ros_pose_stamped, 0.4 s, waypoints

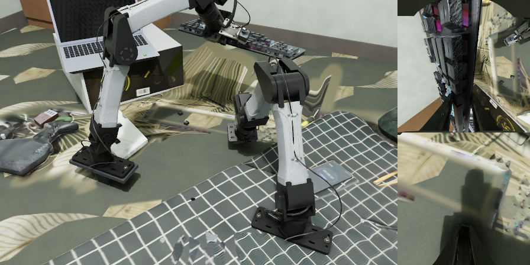R 368 -26 14, 50 29 -81, 50 -87 -1, 18. L 435 71 361, 65 -12 -75, -74 15 -66, 34. Camera -584 -310 822, 71 33 -62, 42 -91 0
right_pose: {position: {x: 0.3684, y: -0.0264, z: 0.0139}, orientation: {x: -0.920, y: -0.246, z: -0.294, w: 0.082}}
right_gripper: {position: 0.0180}
left_pose: {position: {x: 0.4354, y: 0.0711, z: 0.3608}, orientation: {x: -0.595, y: 0.722, z: -0.270, w: 0.228}}
left_gripper: {position: 0.0344}

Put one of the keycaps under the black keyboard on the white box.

right_pose: {position: {x: 0.3627, y: -0.0216, z: 0.0620}, orientation: {x: -0.921, y: -0.253, z: -0.285, w: 0.081}}
right_gripper: {position: 0.0050}
left_pose: {position: {x: 0.4354, y: 0.0712, z: 0.3610}, orientation: {x: -0.595, y: 0.722, z: -0.271, w: 0.228}}
left_gripper: {position: 0.0000}
